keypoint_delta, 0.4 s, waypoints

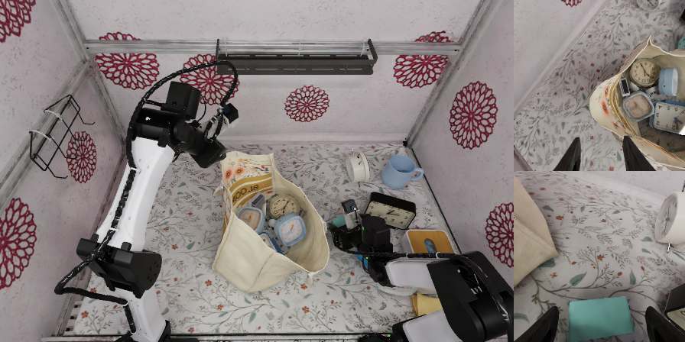R 274 828 482, -21 50 84, 93 -15 33, 82. L -100 557 529, 35 80 49, 64 18 -75, 41. Camera 891, 0 77 64, 100 0 0

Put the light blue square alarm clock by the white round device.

R510467453513549455500562458 L502500499501501499495499505
